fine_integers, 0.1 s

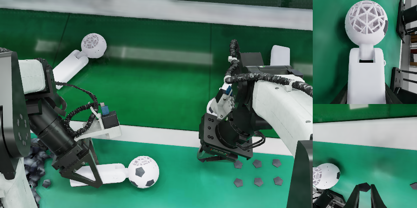R 261 -77 61, -10 37 -92, -7 -93 -37, 17. L 202 138 40, -43 -65 -62, -68 -22 70, 44. Camera -20 -5 709, 52 5 -85, 10 -100 0
26119,-7687,6082,-27562,639,1549,1732,20219,13837,4038,19475,-11165,-694,4379

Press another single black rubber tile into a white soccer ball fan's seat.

24398,-3035,8410,-24953,-306,2031,0,20237,13846,4032,19483,-11179,-688,0
